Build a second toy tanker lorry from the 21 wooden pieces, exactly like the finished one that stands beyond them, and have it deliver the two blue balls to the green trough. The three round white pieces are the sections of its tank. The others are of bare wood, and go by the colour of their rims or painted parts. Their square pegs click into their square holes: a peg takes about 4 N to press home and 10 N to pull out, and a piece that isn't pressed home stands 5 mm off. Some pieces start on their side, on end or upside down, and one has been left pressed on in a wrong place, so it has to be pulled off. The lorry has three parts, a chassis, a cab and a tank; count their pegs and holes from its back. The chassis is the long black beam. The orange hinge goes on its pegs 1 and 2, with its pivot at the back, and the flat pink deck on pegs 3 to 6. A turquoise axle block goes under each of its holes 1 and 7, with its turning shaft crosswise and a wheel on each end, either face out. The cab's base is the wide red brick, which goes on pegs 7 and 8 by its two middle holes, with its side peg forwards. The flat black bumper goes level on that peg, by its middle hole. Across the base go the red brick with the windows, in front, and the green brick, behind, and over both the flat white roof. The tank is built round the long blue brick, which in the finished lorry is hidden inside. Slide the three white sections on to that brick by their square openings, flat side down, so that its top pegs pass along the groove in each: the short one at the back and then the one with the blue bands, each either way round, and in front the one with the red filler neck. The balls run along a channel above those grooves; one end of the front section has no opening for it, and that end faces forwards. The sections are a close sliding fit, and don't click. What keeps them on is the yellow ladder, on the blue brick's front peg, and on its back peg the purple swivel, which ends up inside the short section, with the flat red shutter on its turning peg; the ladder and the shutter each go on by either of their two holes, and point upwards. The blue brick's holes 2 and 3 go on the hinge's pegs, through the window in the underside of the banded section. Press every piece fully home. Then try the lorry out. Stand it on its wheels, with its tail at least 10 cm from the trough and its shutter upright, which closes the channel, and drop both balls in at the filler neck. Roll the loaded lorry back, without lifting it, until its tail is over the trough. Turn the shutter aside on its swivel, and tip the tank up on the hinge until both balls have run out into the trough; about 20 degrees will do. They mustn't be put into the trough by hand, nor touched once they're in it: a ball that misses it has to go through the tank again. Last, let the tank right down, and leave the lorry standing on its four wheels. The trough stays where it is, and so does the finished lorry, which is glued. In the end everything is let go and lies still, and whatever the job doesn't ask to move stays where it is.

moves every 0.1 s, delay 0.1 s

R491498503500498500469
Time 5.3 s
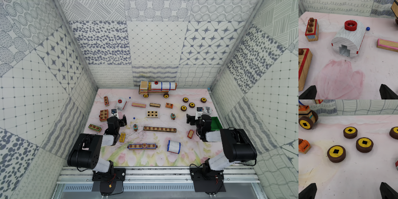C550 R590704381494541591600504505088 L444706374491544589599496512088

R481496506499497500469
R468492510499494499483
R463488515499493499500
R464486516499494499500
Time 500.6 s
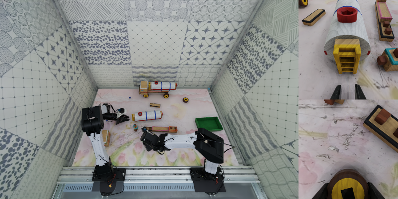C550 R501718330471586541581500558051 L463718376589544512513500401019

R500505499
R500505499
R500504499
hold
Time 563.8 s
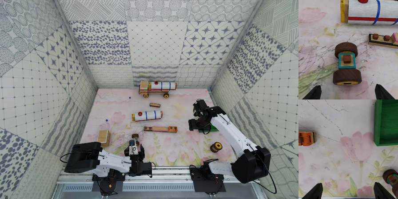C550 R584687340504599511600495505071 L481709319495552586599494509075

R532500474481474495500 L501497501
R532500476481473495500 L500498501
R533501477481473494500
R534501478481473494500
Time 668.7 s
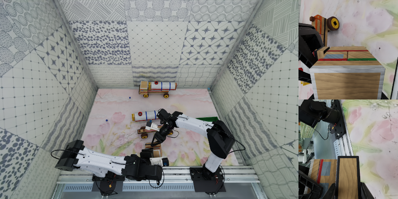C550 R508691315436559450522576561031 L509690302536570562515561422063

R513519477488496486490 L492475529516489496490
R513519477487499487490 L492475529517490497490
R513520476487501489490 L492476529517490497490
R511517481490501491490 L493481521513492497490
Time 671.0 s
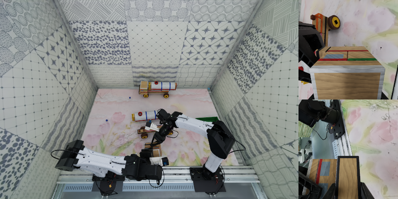C550 R507691315436559451521575563031 L509691302535570562516561422063

L500501498
L500501498
L500501498
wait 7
L500501499
L500500500
R500500500500500500514
R500500500500500500512
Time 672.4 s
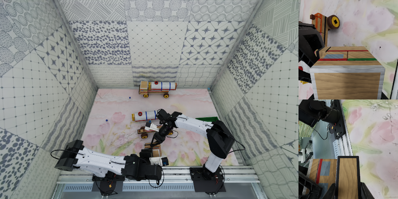C550 R507691315436559450521575562031 L509690302535571561516560422063

R500500500500500500511
hold
hold
hold
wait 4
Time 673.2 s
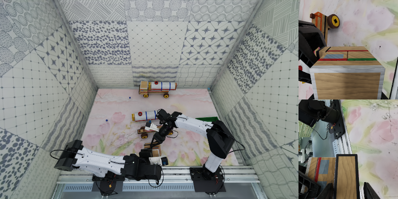C550 R507691315437559450521575562042 L508690302535571561517559421063

hold
hold
hold
hold
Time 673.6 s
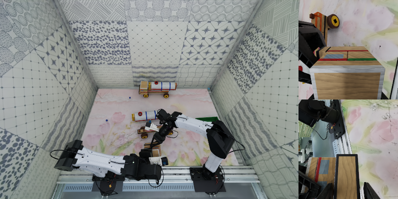C550 R507691315437559450521575562042 L508690302535571561516559421063

hold
hold
hold
hold
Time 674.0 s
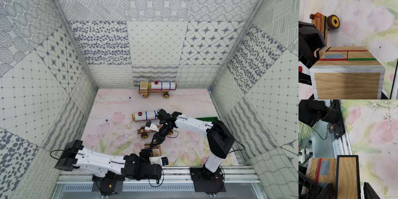C550 R507691315437559450521575562042 L509690302535571561516559421063

hold
R505494505
R511489509
R517481514
R519474518
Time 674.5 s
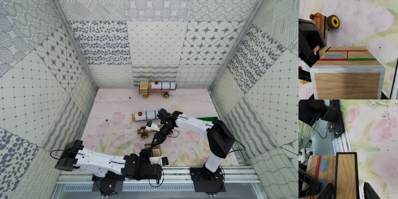C550 R510690317437560450522575562042 L509690302535571561517559421063

R516465517501501500500 L495499508499495499490
R513459514500501498500 L492497516497491498490
R509468507 L492497516496491498490
R509469512499502496500 L490494519494487497490
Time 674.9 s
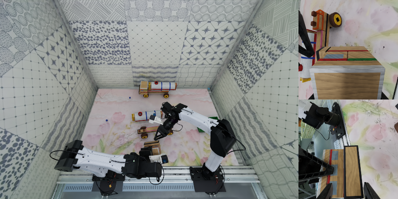C550 R513678323435560453522574564042 L507690306531571563522559422063

R510472517498504494500 L489491520491485495490
R509475518499505494500 L490492517491486495490
R509483526501506492500 L489493517490485495490
R510491531500508490500 L488494516489484495490
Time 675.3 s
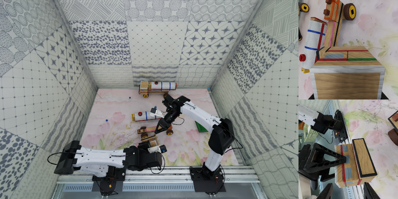C550 R514671329435561455526574563042 L505688312525573564534555424063

R508496529500507490500 L490495513490487495490
R509507531500508490500 L490495513489485495490
R509516531500508490500 L489498512488485496490
R507516528500507491500 L491498510489486496490
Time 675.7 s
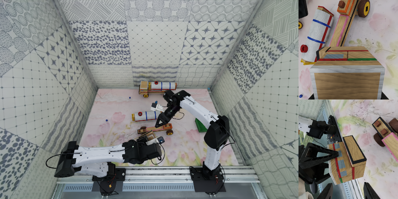C550 R515671338436565460534571561042 L502685318519576562549548427063

R507522530501507492500 L490498511489485496490
R507524531502507492500 L490498511487484495490
R505520528503506494500 L491499509488486496490
R505525530503506495500 L491498510488485495490
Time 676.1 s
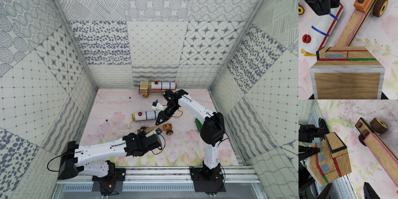C550 R517678345439569462543570558042 L499683324512580559563540433063

R505528531504506495500 L491499509487484495490
R505524528504505496500 L492500507488486496490
R506529528503505495500 L491499508488485496490
R507532529503505495500 L490500507487484495490
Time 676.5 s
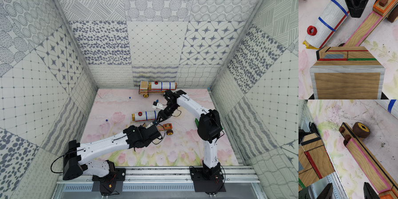C550 R518687352440572465547568556042 L497681329507584555575532442063

R506528525503504496500 L491500505488486496490
R506525523503504496500 L491500506488484495490
R506522522503504497500 L491500506486482494490
R504515517503503498500 L490500510485478493490
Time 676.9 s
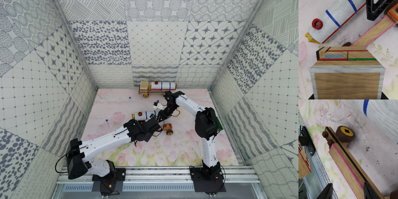C550 R519696358441573467551566555042 L495680334502588548586523455063

R504510513502502498500 L489501511484477493490
R503505508502502498500 L490503508484477493490
R502502506502501498500 L490505505483477493490
R502502506502501498500 L490507503483477493490
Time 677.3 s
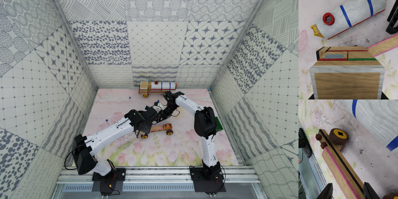C550 R519698360441574468552566555042 L492678342497592539596513476063

R502502506 L491508502482477492490
R502501505 L492512500482476492490
R501500505 L494515499482476492490
R501500504 L497519493484481493490
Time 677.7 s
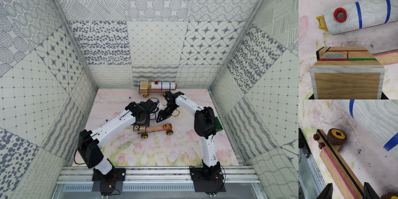C550 R520698361442575469553564556042 L490680347495596528600505499063

R500499503 L499520489486485494490
L500518487488489495490
L500517487490492496490
L499519488491495498490
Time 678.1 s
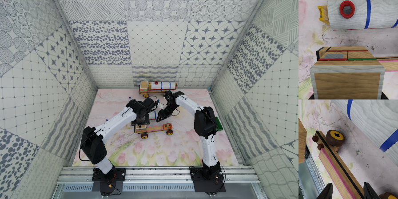C550 R520698362442575470553564556042 L490683347497597523599501510063

L499520487491497499490
L499520488492498499490
L498519489492498499490
L498518489493498499490
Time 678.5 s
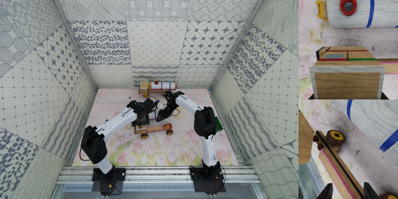C550 R520698362442575470553564556042 L490686347497598521599500513063

L498515489493499499490
L498512488493499499490
L498510488493499499490
L498509488493499499490
